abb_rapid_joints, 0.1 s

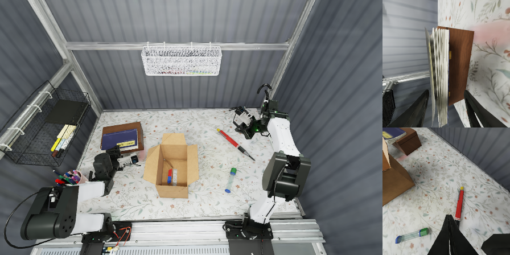R joints -13 100 89 -57 -39 -58, 407 -291 204, 43 56 -71, 79 -61 0, 0. L joints 0 78 15 40 -2 87, 354 317 95, 92 6 -40, -39 -6 -92, 61. Camera -128 -49 877, 64 -1 -77, -2 -100 0
T_ROB_R: MoveAbsJ [-13.1,99.7,89.0,-57.4,-39.3,-57.7], vmax, fine, tool0;
T_ROB_R: g_MoveTo 0.0;
T_ROB_L: MoveAbsJ [-0.4,77.7,15.2,39.6,-2.3,86.6], vmax, fine, tool0;
T_ROB_L: g_MoveTo 60.8;

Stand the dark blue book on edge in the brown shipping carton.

T_ROB_L: MoveAbsJ [-0.3,83.7,18.3,43.3,-2.7,85.6], vmax, fine, tool0;
T_ROB_L: g_MoveTo 61.3;
